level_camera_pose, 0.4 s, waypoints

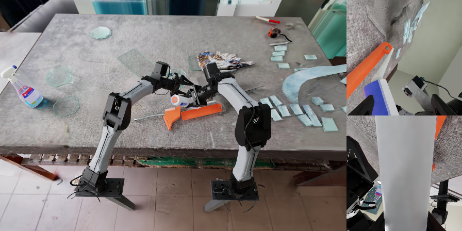R 71 730 546, -69 72 6, 25 32 -91, 43. L 87 750 645, 96 28 -8, 29 -93 21, 74. Camera 894, 0 84 54, 100 0 0
R518683386431572506525532409043 L522687411596528492529407521074

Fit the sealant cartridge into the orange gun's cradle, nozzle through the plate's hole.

R520689384435576501525522406028 L522687411596528492529406520074
